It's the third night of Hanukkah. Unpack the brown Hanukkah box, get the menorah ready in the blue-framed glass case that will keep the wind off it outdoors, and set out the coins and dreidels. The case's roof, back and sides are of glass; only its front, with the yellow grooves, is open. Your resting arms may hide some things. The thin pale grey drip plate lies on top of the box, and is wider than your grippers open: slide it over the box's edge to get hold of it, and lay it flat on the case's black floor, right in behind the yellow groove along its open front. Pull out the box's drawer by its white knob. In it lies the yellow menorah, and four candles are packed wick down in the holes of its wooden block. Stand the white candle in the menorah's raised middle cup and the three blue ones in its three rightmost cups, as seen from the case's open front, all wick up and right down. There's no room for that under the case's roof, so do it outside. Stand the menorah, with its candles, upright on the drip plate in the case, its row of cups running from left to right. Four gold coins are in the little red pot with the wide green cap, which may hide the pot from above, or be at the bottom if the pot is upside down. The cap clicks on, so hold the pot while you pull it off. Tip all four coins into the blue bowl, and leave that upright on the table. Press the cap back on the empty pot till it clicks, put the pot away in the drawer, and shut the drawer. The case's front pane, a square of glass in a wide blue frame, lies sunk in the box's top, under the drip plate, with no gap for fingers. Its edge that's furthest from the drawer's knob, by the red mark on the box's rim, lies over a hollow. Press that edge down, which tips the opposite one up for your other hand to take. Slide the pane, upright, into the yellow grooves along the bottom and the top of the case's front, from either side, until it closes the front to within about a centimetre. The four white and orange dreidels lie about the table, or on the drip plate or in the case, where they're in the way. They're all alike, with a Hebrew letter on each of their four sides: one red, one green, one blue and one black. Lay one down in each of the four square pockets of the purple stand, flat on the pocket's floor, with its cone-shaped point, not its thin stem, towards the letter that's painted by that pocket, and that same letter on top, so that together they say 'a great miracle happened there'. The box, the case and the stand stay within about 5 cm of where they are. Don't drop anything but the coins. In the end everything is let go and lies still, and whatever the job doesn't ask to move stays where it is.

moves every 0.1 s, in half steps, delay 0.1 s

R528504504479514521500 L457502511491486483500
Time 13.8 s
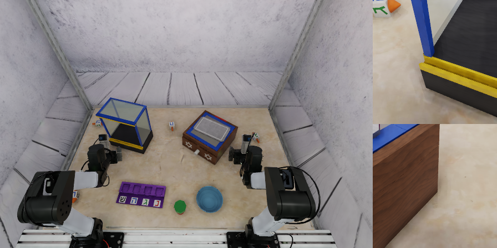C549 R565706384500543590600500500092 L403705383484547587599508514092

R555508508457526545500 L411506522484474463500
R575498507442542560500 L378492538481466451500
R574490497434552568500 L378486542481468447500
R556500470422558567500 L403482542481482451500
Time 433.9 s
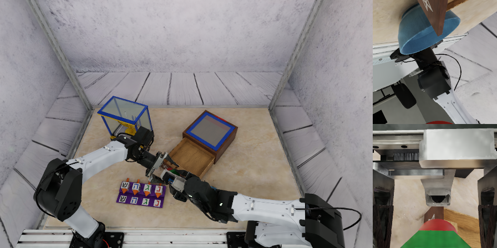C549 R484679333437537568553456572047 L485685337583548470553452570078

hold
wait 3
L498492502502502502500
L494486502502502504500
L496486504
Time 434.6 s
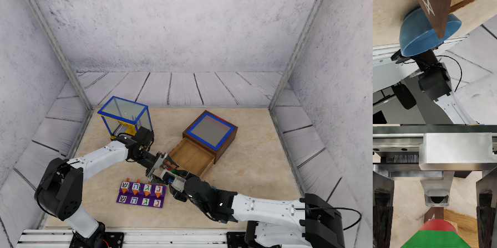C549 R484679333437537568553456572047 L485685337582549470554453570078

L496488502
L496494500
L498494500
L498494502
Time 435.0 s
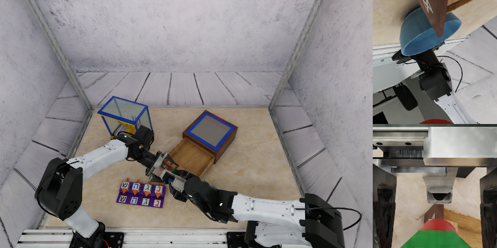C549 R484679333437537568553456572047 L485685337581550470554453570078

L498492502
L498492502
L498492502
L498492502
L498492504
L498494504
L500496504
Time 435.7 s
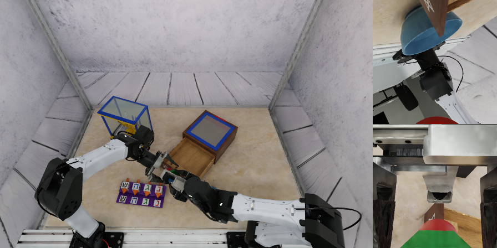C549 R484679333437537568553456573047 L485684337581550470555453569078

L500498502
hold
L498498502
L498498502
L498498502
hold
L498498502
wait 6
L500498502502500500460
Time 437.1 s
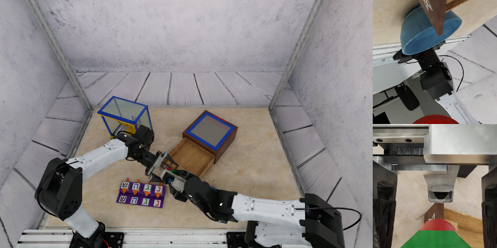C549 R484679333437537568553456573047 L485684337581550469555452569078

L500498500502500500460
L500498500500500500460
L500498500500500500460
L500498500500500500465
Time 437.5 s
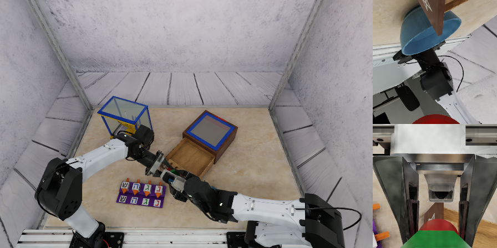C549 R484679333437537568553456572047 L485684337581550470555452569035

L500498500500500500465
L500498500500500500465
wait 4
R505496492 L498502504
R509490485 L496506506
R515484477 L495508510
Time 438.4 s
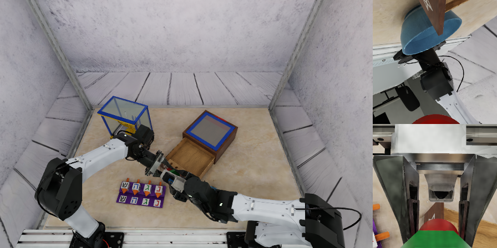C549 R484679333437537568553456572047 L485684337581550469556453568035

R520480475 L493510514
R522478474 L493512518
R523482478 L493510516
R525486480 L493510512
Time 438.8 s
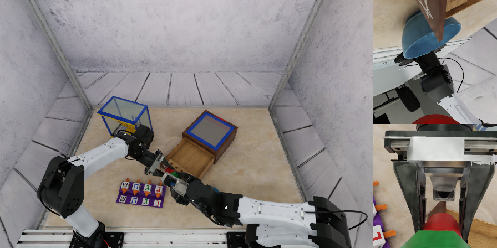C549 R486675328435535567552456573047 L484685339581551470555452568035

R527488482 L491510513
R542458491500506506490 L519490519506510498490
R556426502503506516490 L546470523514518497490
R571392511506508528490 L590468528526532494490
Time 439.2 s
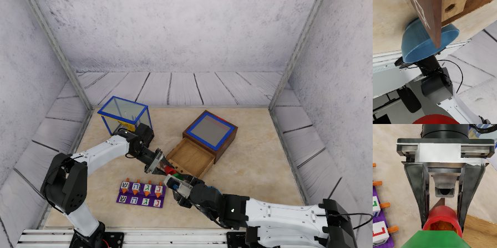C549 R490669325434533568553457573048 L485684344580551469557450565035

R577376517508508534490 L617480516532542494490
R575378517508504532490 L633516503532546494490
R571384513508500528490 L630544496532544496490
R567388510508498526490 L625558486532544494490
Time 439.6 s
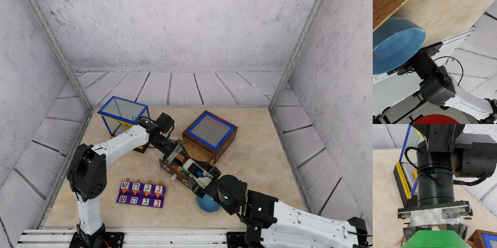C549 R503645330434512574568467566048 L507682346574554460567437541035

R563388506508496526490 L627556482536542492490
R536434498503492516490 L585536486528530492490
R512476493500490506490 L542520491516516495490
R491514491496488496490 L508508501508504497490
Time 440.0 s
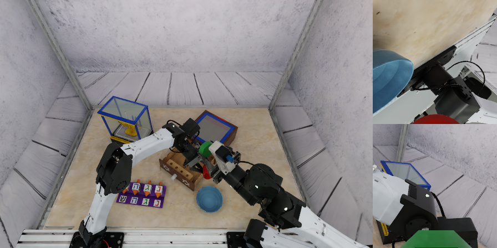C549 R513626331435497576574474562048 L523689342568557454571432519035

R488526495493492492490 L499504512
R492524497494494494490 L499504510
R494522498496496494490 L501502508
R494520500496496496490 L501502508
